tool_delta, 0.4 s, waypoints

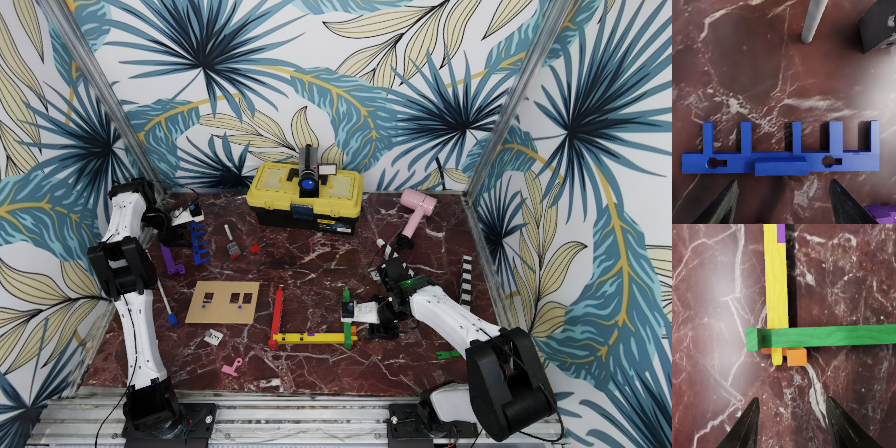R 97 832 312, -41 91 0, 1 0 100, 45. L -464 855 616, 38 91 14, 35 0 -94, 64. Camera 898, 1 79 62, 100 -2 0

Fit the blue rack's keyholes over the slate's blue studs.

R500500500500500500501 L496498515500499500501
